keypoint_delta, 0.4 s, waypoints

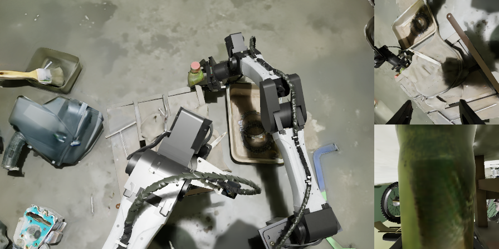R 28 942 438, -91 39 -13, 10 -9 -99, 56. L 18 639 110, 23 94 26, -44 34 -83, 60. Camera 1094, 1 96 28, 100 -1 0

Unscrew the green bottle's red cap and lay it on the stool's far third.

R510414508499484461493496542 L516504509501498511503498499
